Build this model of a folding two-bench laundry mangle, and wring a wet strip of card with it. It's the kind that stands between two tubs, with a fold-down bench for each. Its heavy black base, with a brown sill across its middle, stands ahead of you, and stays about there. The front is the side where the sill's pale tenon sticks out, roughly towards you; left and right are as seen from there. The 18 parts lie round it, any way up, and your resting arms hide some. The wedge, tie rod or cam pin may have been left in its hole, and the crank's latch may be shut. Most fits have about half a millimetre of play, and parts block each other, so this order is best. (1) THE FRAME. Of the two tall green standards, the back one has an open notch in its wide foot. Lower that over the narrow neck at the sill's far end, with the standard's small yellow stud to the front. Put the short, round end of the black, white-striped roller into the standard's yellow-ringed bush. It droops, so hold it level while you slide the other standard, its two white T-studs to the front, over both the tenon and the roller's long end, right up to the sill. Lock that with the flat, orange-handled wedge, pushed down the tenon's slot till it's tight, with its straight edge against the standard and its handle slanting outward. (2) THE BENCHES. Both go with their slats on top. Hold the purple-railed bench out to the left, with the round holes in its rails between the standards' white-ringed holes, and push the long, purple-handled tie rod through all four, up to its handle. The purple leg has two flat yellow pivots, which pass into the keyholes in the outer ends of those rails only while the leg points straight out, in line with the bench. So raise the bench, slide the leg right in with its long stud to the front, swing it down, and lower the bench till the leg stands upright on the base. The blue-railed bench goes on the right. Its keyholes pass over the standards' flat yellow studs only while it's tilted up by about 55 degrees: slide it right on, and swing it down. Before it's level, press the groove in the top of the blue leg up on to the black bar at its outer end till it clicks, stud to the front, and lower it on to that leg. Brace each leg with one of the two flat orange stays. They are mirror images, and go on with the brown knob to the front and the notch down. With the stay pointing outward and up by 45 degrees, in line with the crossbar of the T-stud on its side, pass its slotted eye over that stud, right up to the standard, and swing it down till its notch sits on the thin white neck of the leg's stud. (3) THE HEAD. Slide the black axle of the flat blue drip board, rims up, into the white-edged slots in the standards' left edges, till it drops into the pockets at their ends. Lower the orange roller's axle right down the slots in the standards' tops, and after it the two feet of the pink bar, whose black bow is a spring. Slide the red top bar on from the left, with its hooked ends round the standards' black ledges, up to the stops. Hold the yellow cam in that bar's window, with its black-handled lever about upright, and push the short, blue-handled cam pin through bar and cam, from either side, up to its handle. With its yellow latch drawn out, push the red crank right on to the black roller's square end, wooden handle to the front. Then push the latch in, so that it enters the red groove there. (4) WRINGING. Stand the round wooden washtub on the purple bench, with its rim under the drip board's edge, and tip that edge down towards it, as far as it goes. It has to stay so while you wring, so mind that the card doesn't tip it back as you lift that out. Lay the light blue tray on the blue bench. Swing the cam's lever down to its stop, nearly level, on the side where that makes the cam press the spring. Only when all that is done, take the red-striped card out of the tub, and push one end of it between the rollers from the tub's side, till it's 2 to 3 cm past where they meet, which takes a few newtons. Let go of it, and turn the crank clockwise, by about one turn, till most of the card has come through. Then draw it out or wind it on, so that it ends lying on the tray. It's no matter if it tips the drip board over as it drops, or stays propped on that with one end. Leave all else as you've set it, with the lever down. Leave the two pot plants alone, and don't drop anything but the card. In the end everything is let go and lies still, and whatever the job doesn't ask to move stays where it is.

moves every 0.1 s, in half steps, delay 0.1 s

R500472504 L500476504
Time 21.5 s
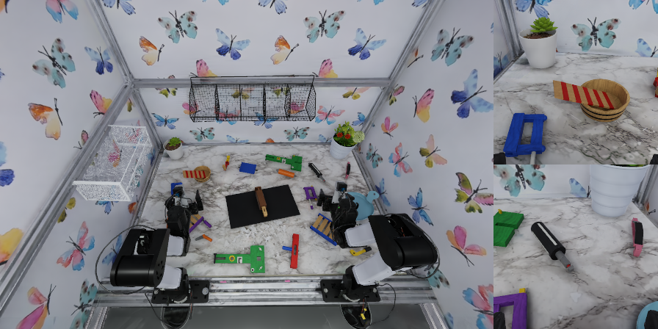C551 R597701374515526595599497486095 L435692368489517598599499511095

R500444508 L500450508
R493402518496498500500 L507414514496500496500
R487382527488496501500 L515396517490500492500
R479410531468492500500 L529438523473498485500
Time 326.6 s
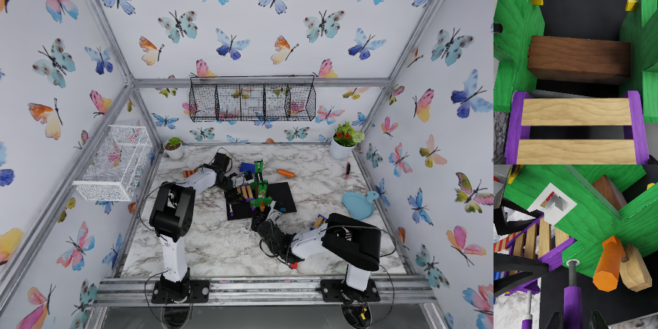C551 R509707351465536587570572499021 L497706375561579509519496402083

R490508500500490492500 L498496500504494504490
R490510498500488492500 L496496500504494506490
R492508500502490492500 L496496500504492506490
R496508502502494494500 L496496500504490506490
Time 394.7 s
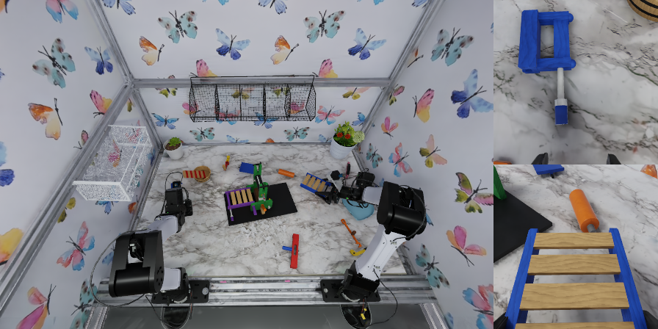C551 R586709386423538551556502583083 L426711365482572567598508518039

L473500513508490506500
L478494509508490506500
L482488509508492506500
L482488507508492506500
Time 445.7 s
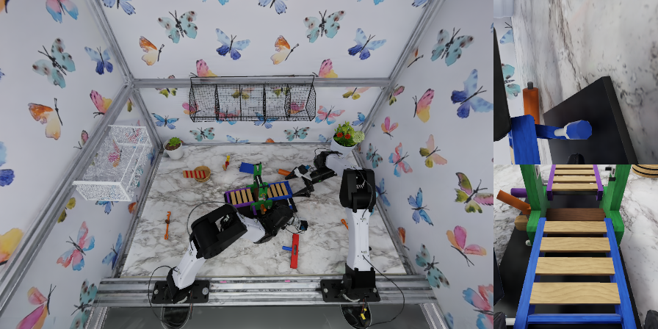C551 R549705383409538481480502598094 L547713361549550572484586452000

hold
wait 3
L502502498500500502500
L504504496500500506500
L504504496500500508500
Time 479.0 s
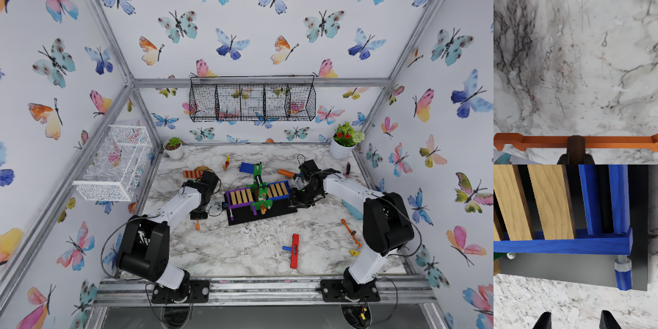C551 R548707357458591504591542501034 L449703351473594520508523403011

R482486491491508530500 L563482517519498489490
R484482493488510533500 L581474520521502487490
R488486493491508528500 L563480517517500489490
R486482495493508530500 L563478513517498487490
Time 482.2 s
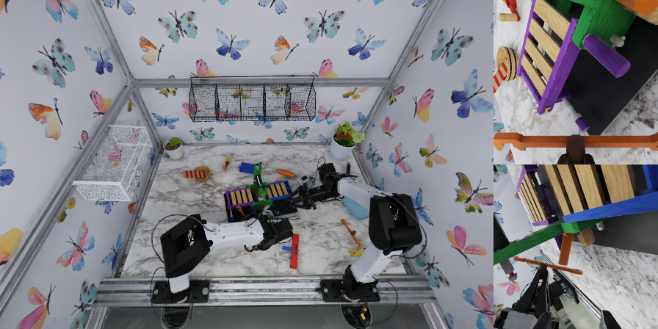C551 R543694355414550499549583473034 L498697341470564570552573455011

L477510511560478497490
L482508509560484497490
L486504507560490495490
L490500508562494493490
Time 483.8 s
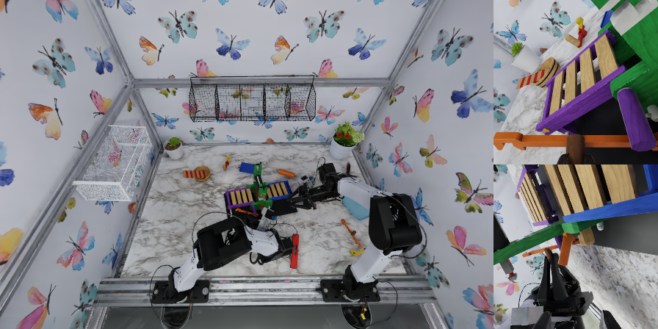C551 R543694355414550499549583473034 L500702347464520591570570512011

L491500520506500506490
L491500514506500508490
L492496508508502506490
L492496506508502506490
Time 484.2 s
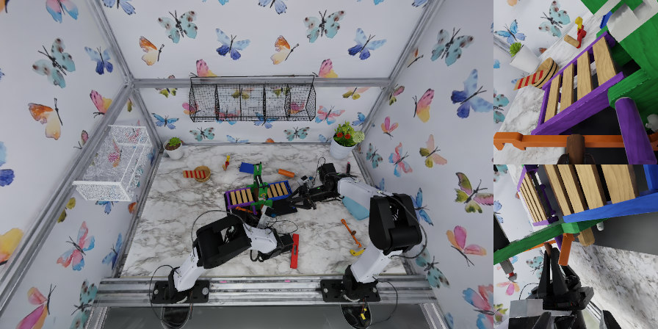C551 R543694355414550499549583473034 L500703349463521591570571512011

L492496504508502506490
L490494504508500506490
L492494504506500504490
L494496504
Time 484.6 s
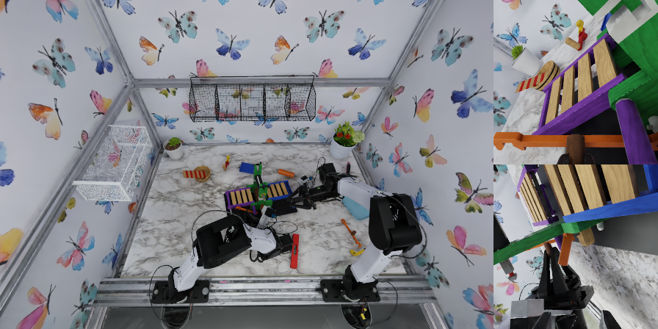C551 R543694355414550499549583473034 L500703350464518591569571513011

L494500502
hold
hold
hold
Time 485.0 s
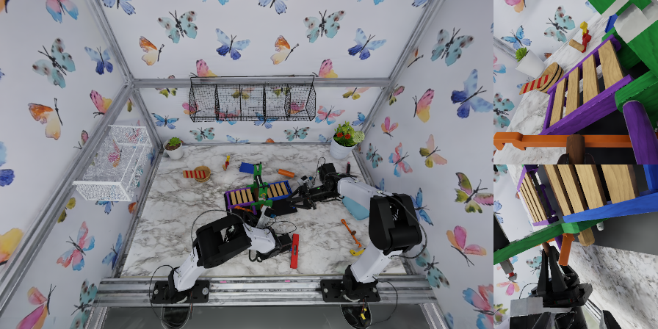C551 R543694355414550499549583473034 L499703350463516592568572514011

hold
L502500492
L505502486500502502490
L507502482
L506504492
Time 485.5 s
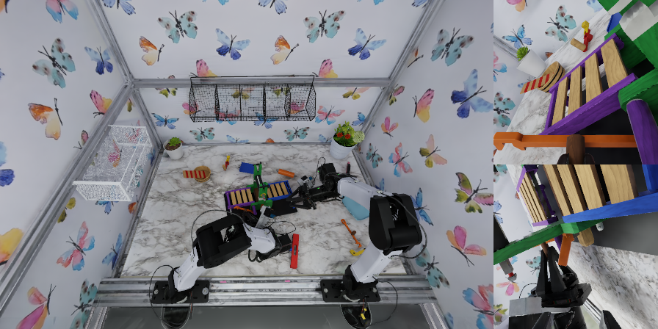C551 R543695355414551499549583473034 L498702350463516591568572515011

L506506502
L502508510
L502508506
L502504504
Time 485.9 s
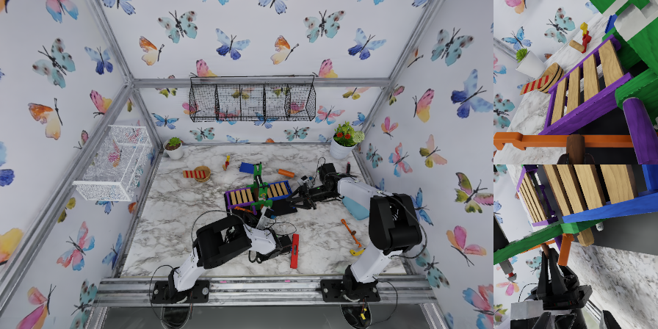C551 R543695355414551499549583473034 L499703349464516592567573514011

L504498502
L504498502
L504498500
hold
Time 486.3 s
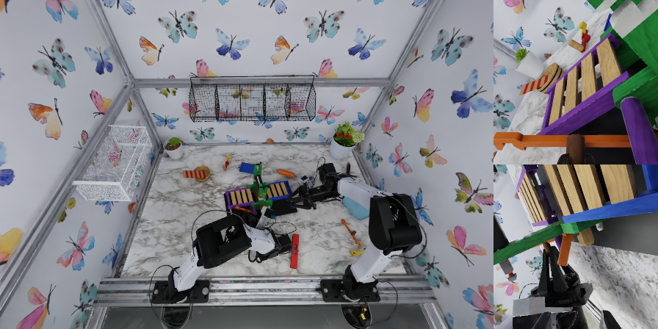C551 R543695355414551499549583473034 L499703350464516592567573514011

hold
hold
L502498494
L505498488
L507498484498500498490
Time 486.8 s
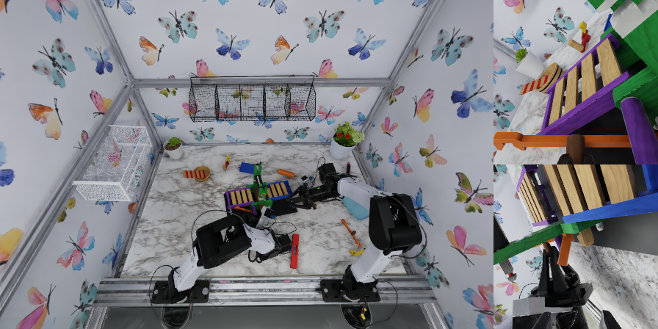C551 R543695355414551499549583473034 L499703350464516592567573514011

L506500492
L502506500
L498508508498498502490
L498508508
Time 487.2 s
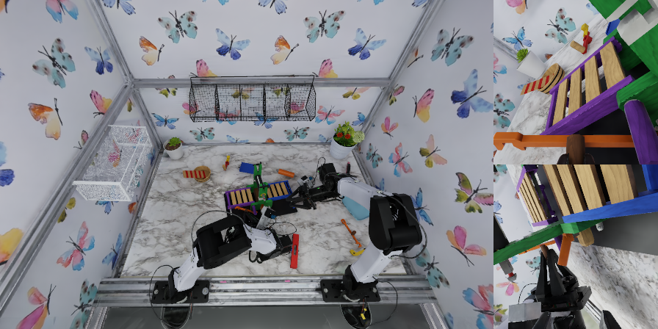C551 R543695355414551499549583473034 L499702349464516592568572515011

L498508506
L498508502
L498506500
L498506500
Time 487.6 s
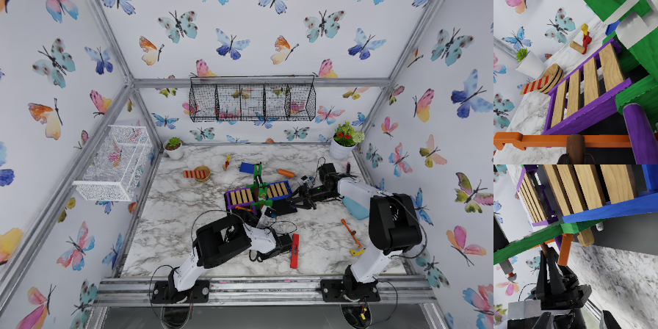C551 R543695355414551499549583473034 L500702350463516592568572515011

L498506500
L498506500
L498506500
L498506500
L498506500
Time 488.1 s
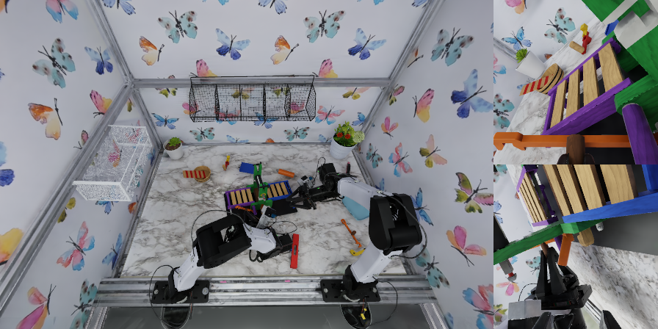C551 R543695355414551499549583473034 L499702350463516592568572515011

L498506500
L498504500
L498504500
L498504498
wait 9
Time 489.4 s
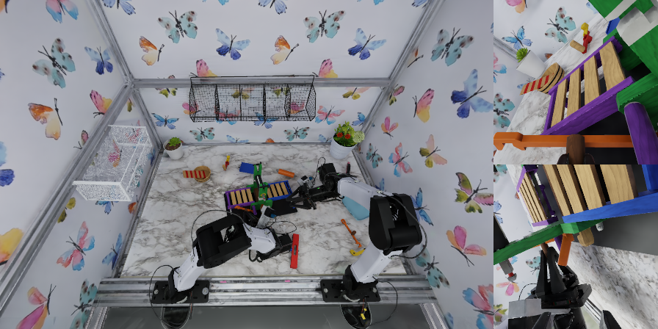C551 R543695355414551499549583473034 L499702350463516592568572515011

hold
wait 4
L502502506
L499504512
L499504514
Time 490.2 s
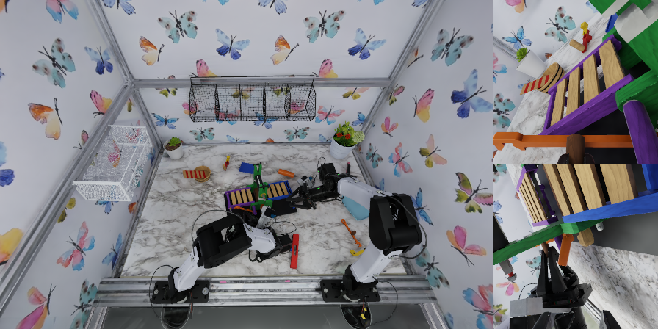C551 R543695355414551499549583473034 L499703350463516592567572514011

L497502514
L499496512
L500494510
L500494510500498492490
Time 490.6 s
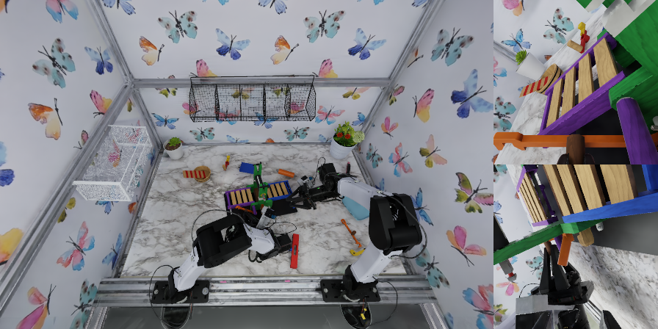C551 R543695355414551499549583473034 L499704350464516592565575513011

L500496510500498492490
L498496510500498492490
L498496510500498490490
L498496510500498490490
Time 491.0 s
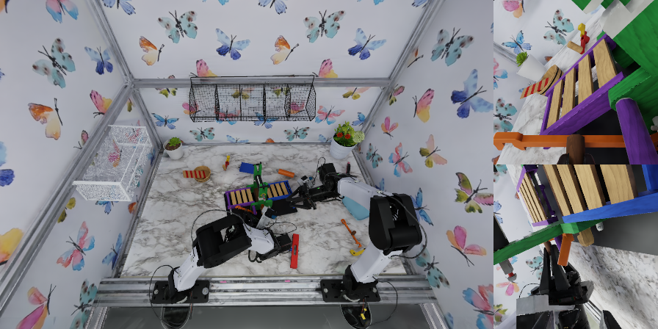C551 R543695355414551499549583473034 L499704350464515592565575513011

L498496510500496490490
L498496510500496490490
L498496510500496490490
L502494498500498492490
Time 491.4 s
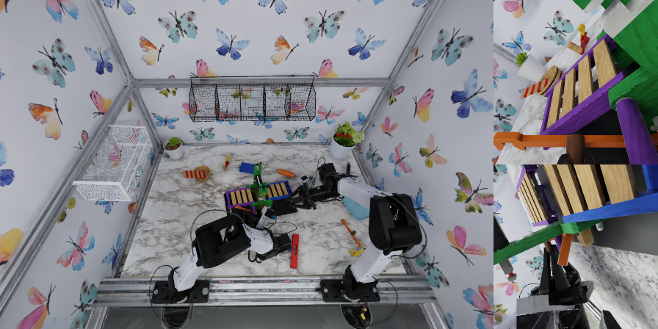C551 R543695355414551499549583473034 L499704350465515592565575513011

L504494490500498492490
L505492484500498492490
L507492480
L505496480
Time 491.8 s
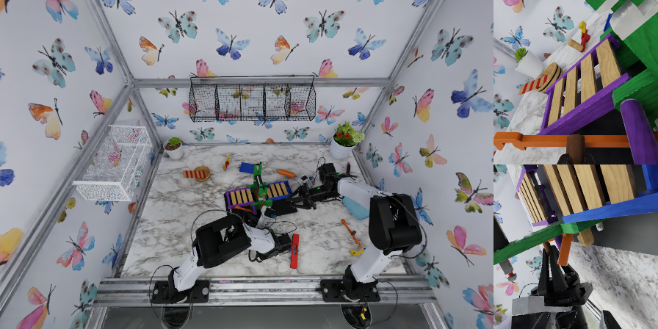C551 R543695355414551499549583473034 L499703350463517592568572514011

L502496490
L500494502
L500494510
L499494512
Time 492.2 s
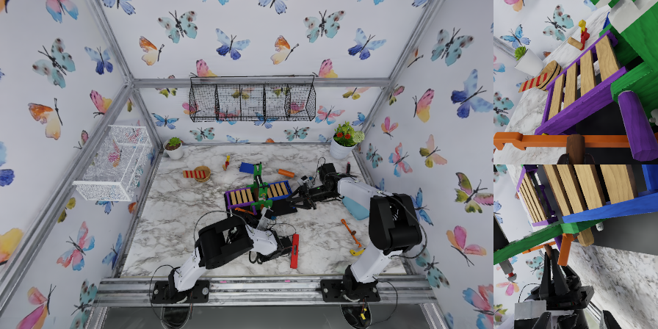C551 R543695355414551499549583473034 L499704348464517592568572513011

L498490510
L500488506
L502488502
L500488502
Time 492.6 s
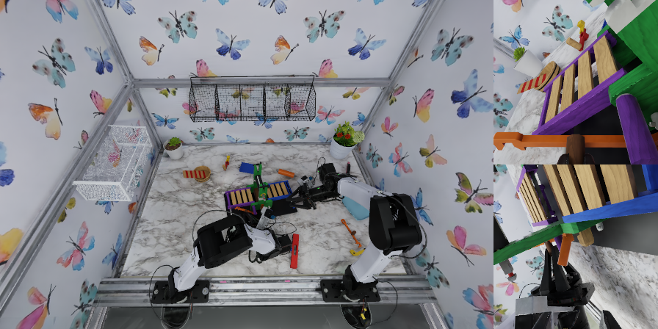C551 R543695355414551499549583473034 L499704350464517592567573513011

L500488502
L500488500
L500488500
L500488500
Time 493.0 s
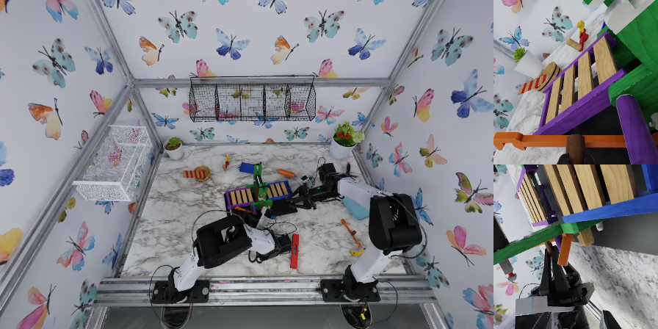C551 R543695355414551499549583473034 L499704350464517592567573513011

L500490500
L500494500
hold
hold
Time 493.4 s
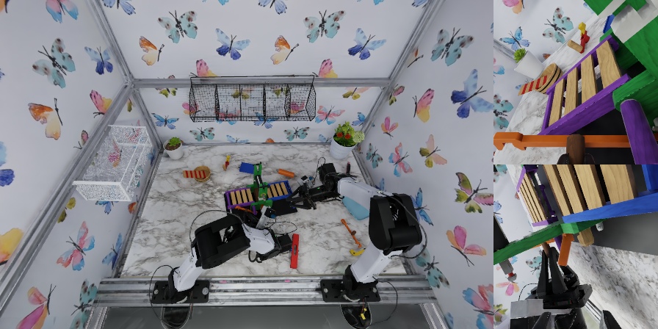C551 R543695355414551499549583473034 L499703350464517592568572513011

hold
L498500506502498502490
L497502512
L495502518
L499502514
L499500512
L499498512
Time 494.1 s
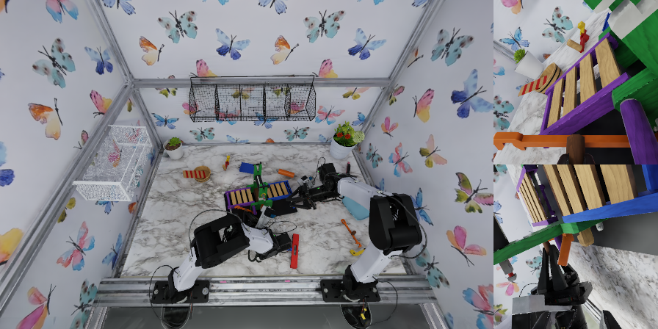C551 R543695355414551499549583473034 L499703350464517592567574512011

L500498510504498496490
L498496510506498496490
L498496510506496496490
L498496510504496496490
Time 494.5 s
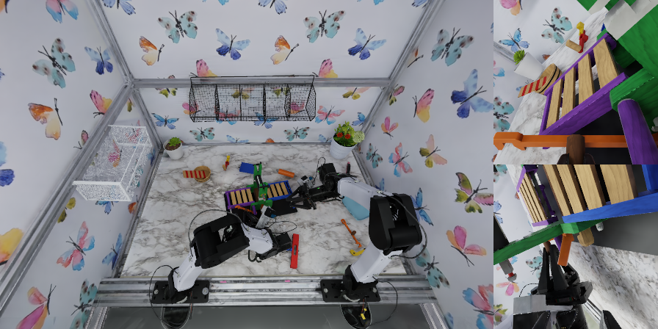C551 R543695355414551499549583473034 L499704351465517592566574512011

L498496510504496496490
L500496510504498496490
L500496500504498496490
L502496492504498496490
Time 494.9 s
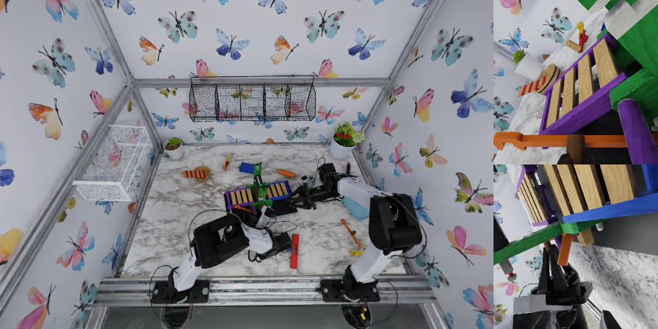C551 R543695355414551499549583473034 L499704351465517592566574512011

L503494486504498496490
L507496482
L507502480
L505508488
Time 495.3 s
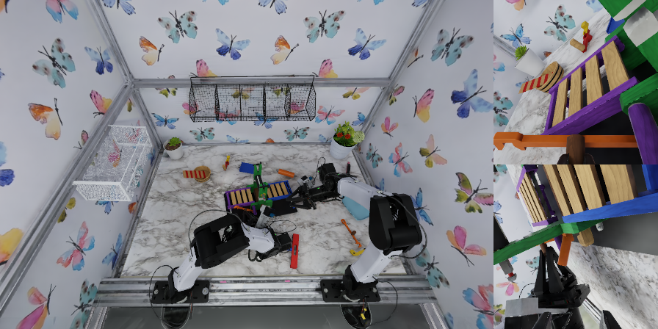C551 R543695355414551499549583473034 L498702350463517591569570515011

L502510498500502506490
L504510502500502508490
L506510500500504508490
L504508498500504508490
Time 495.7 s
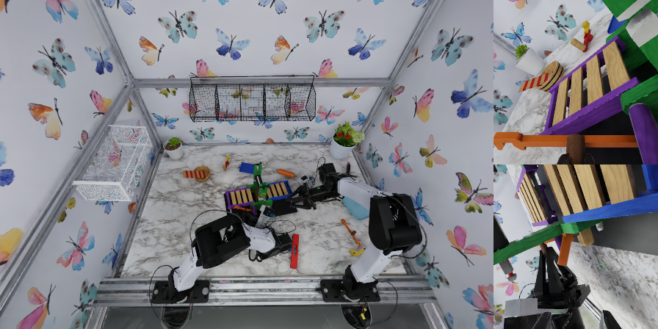C551 R543695355414551499549583473034 L499702350463517591570570515011

L502508498500504506490
L502504498500502506490
L504502496500502506490
L504500496
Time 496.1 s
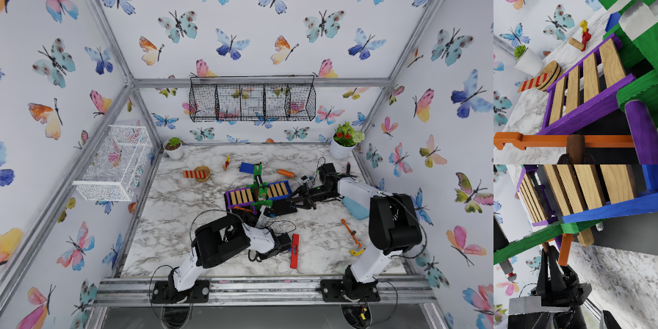C551 R543695355414551499549583473034 L499703350463517591569571515011

L504500496
L506500498
L506502498
L506502498
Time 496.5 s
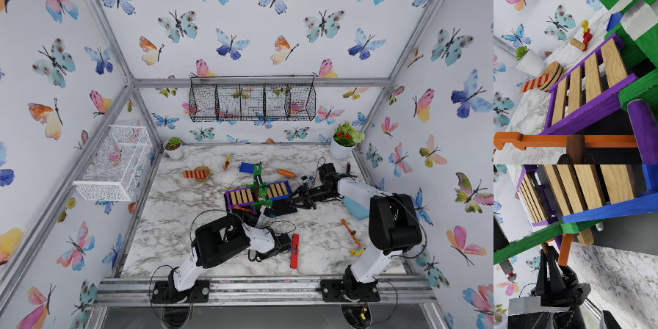C551 R543695355414551499549583473034 L498702350463517591568572514011

L504504498
L502504500
hold
hold
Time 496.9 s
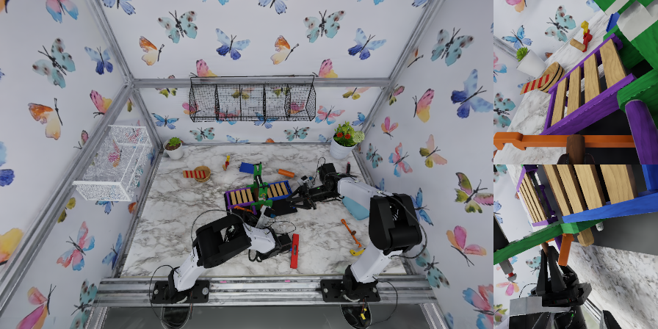C551 R543695355414551499549583473034 L499703350463516591567572514011

hold
L502504494
L505504488
L505502488
L500500490
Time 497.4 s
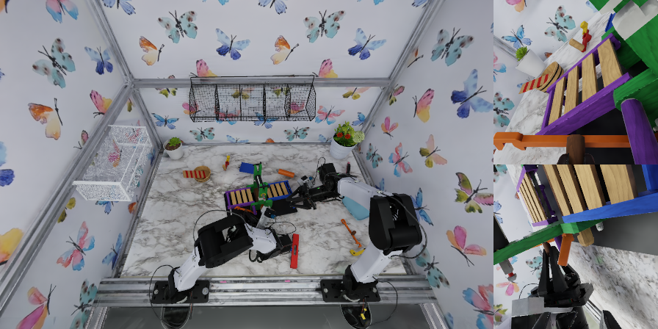C551 R543695355414551499549583473034 L499703350463516592568572515011

L496498492
L494498502
L494500508
L494500508
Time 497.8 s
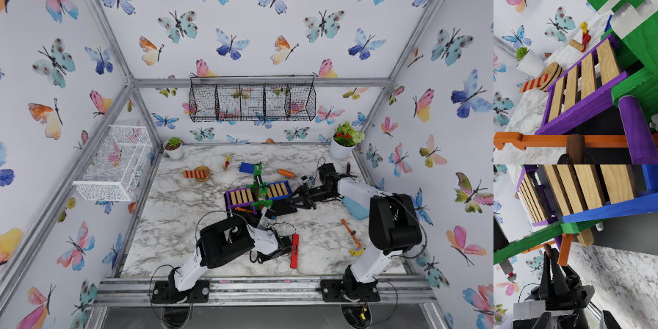C551 R543695355414551499549583473034 L500703349463516592568572515011

L494498504
L492496504
L492494502
L490494502
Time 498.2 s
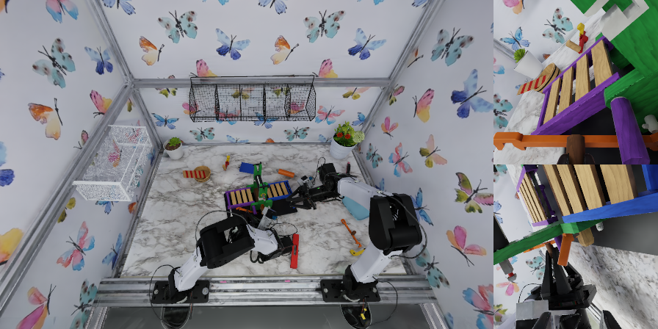C551 R543695355414551499549583473034 L501704349464516592568572514011

L490494502
L490494502
L494492502
L498492500
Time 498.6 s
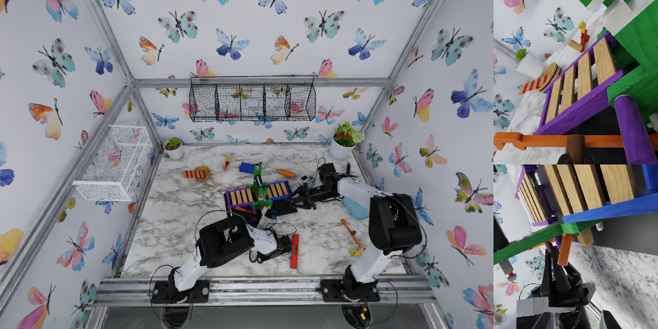C551 R543695355414551499549583473034 L499704350463516592567573514011

L500496500
hold
hold
hold
